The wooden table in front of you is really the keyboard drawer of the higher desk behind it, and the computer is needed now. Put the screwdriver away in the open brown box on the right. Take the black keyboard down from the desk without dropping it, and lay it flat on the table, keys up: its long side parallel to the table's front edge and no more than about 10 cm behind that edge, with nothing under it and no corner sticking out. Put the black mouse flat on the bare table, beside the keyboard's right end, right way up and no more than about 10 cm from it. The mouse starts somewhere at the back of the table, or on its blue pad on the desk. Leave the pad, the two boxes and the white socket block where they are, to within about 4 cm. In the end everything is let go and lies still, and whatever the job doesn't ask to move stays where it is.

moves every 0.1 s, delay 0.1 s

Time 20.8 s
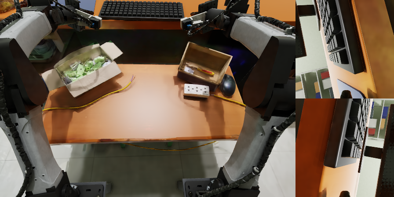C561 R554595404453540579480408535000 L453598402549543576478590463000

R475510505496501500500 L519507507498497499500
R473507500497501500500 L521502505499496500500
R474505500497502500500 L524500503
R478505493497501501500 L523499495
R478504487 L523498487
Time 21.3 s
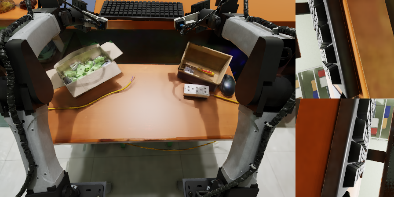C561 R549597406456542579480409536000 L456601404544545578478589461000

R478503481498498501500 L523498478500502497500
R478501476497497501500 L522495473499503497500
R478498478497496501500 L522495477498504497500
R477498477496495502500 L522495478498505497500
R477498477497495502500 L522495479498505497500
